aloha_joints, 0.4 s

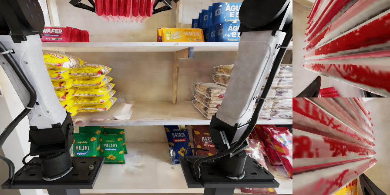R joints 27 83 129 -72 -19 -79, 267 -34 500, 61 68 -40, 50 6 86, 65. L joints 12 77 129 -87 43 95, 243 166 498, 74 -53 -42, -52 -5 -86, 65. Camera -266 -9 298, 96 0 -29, 0 -100 -1
[0.216, 1.336, 2.253, -1.523, 0.748, 1.659, 0.71, 0.470, 1.452, 2.250, -1.250, -0.330, -1.384, 0.71]

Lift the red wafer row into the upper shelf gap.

[0.214, 1.451, 2.340, -1.482, 0.941, 1.714, 0.70, 0.559, 1.603, 2.325, -1.156, -0.445, -1.356, 0.70]
